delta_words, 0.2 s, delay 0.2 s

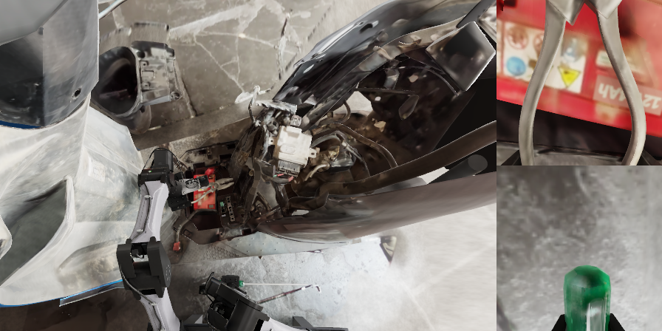R -82 1254 -67, -17 96 20, 3 -20 98, 26. L -225 1004 240, 17 98 6, 30 0 -95, 75. Camera 1357, 0 94 33, 100 0 0

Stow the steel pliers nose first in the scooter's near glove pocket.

R left 2 away 1 tipaway 0 close 26 L close 67
